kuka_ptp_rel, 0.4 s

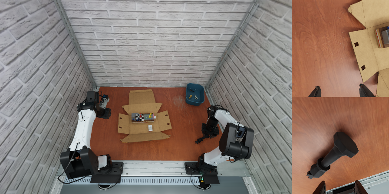R joints -17 90 57 -69 8 6, 193 -385 71, -25 -8 -97, -36 -92 16, 40. L joints 10 74 70 -62 8 18, 294 327 202, 41 -7 -91, -18 -98 -1, 47. Camera -124 64 901, 63 -1 -78, 0 -100 1

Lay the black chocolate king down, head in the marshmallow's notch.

R: PTP_REL {A1 -1.08, A2 -7.84, A3 -7.22, A4 5.63, A5 -2.78, A6 13.52}
L: GRIP(47.3)
